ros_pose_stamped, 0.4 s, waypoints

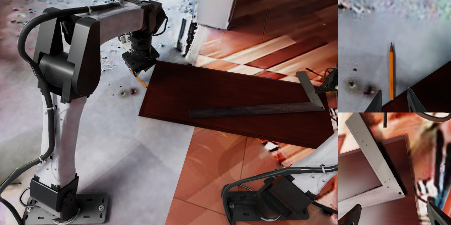R 298 -513 63, 25 18 -95, -41 -87 -28, 90. L 429 85 45, 16 13 -98, 62 -79 0, 34. Camera -106 2 617, 54 -2 -84, -2 -100 1
right_pose: {position: {x: 0.2982, y: -0.5130, z: 0.0628}, orientation: {x: -0.962, y: 0.225, z: -0.102, w: 0.120}}
right_gripper: {position: 0.0905}
left_pose: {position: {x: 0.4291, y: 0.0853, z: 0.0454}, orientation: {x: -0.941, y: -0.323, z: -0.096, w: 0.034}}
left_gripper: {position: 0.0341}

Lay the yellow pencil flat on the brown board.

right_pose: {position: {x: 0.2982, y: -0.5056, z: 0.0357}, orientation: {x: -0.957, y: 0.234, z: -0.096, w: 0.144}}
right_gripper: {position: 0.0910}
left_pose: {position: {x: 0.4273, y: 0.0856, z: 0.0395}, orientation: {x: -0.942, y: -0.322, z: -0.087, w: 0.038}}
